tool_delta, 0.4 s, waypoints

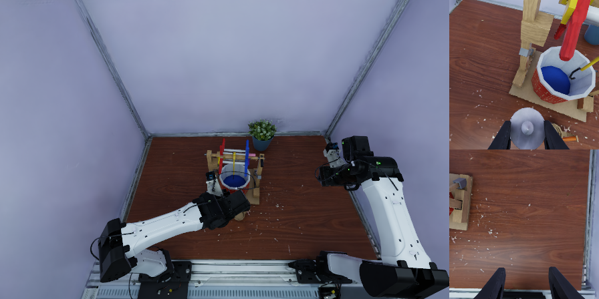R 366 627 366, 0 92 40, 100 0 1, 49. L -51 687 340, -12 65 75, 97 -8 22, 35. Camera 895, -2 77 64, 100 3 0

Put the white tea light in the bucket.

R500500500500500500501 L359577523510510500465
